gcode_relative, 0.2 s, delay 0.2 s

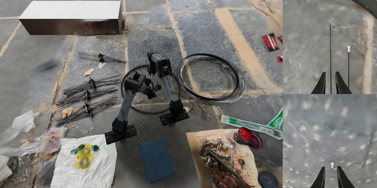R 523 -229 28, 1 1 -100, -26 -97 -1, 24. L 291 -173 25, -1 -64 -77, -100 0 1, 20. Camera -344 167 1143, 52 -17 -84, -32 -95 0

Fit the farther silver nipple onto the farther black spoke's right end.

T1 G91 G1 X-0.1 Y0.3 Z-0.2 A0.0 B0.0 C0.0 S24.0
T2 G91 G1 X-0.3 Y-0.3 Z-0.9
